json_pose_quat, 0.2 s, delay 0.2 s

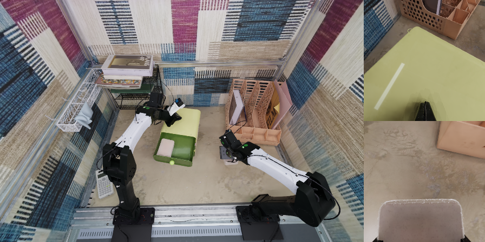R 289 -197 119, 50 -8 -86, 0 -100 9, 62. L 441 71 240, 33 -71 -62, -91 -41 -1, 0. Camera -115 54 906, 63 0 -78, -2 -100 -2
{"right": {"position": [0.289, -0.197, 0.119], "rotation": [0.046, 0.964, 0.013, 0.260], "gripper": 0.062}, "left": {"position": [0.441, 0.071, 0.240], "rotation": [0.233, 0.754, -0.491, 0.370], "gripper": 0.000}}

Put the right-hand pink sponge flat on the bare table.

{"right": {"position": [0.314, -0.177, 0.061], "rotation": [0.012, 0.951, 0.002, 0.310]}, "left": {"position": [0.440, 0.074, 0.228], "rotation": [0.228, 0.767, -0.486, 0.353]}}
